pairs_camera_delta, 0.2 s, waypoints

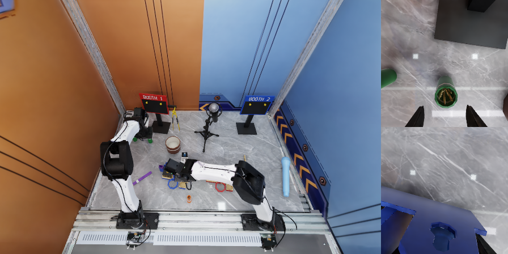R -33 270 876, -7 32 95, 100 -1 8, 65. L -273 56 991, 1 32 95, 100 0 -1, 47. Camera 892, -1 -63 -78

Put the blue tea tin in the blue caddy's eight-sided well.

R: position x=+5 y=-6 z=-19 rotation rx=-0.4 ry=-0.2 rz=+0.4 | L: position x=+0 y=+1 z=+0 rotation rx=+0.6 ry=+0.4 rz=+0.4 grip=+1
